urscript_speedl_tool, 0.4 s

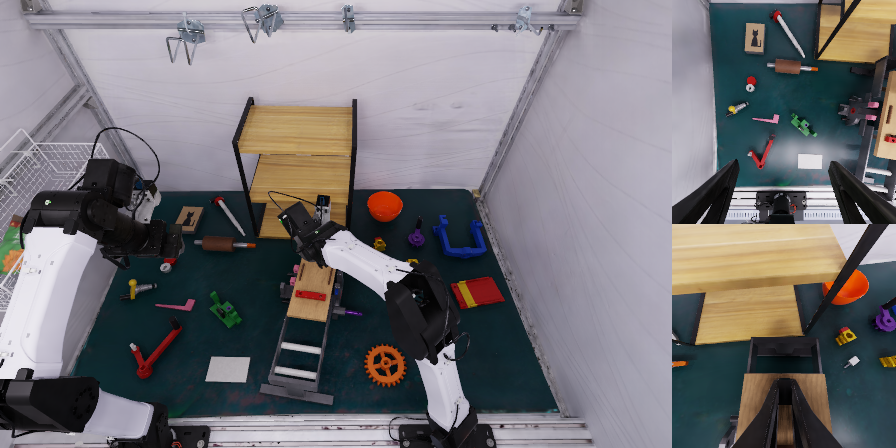R -34 732 584, 9 71 70, 99 2 -14, 13. L -367 578 439, 0 91 42, 100 0 0, 92. Camera 873, 0 75 66, 100 0 0

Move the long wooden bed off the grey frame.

speedl(in_tool([0.000, 0.000, 0.000, -0.01, 0.00, -0.01]), a=5) # right
rq_move(255) # right
speedl(in_tool([0.000, 0.000, 0.000, 0.00, 0.00, 0.00]), a=5) # left
rq_move(0) # left
